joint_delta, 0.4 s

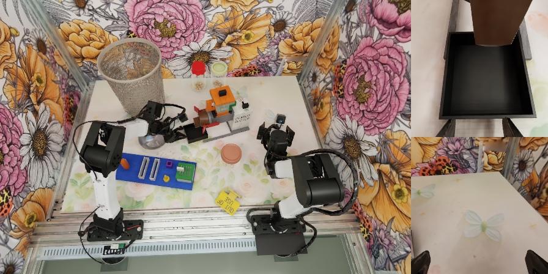R joints 3 88 19 51 18 3, 374 -342 104, 91 -28 -29, -28 -96 4, 95. L joints -19 119 71 -10 36 46, 407 63 29, 21 -69 -69, -96 -26 -3, 47. Camera -155 -19 937, 51 -2 -86, -4 -100 0

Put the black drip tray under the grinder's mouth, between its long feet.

L480562433829610354498
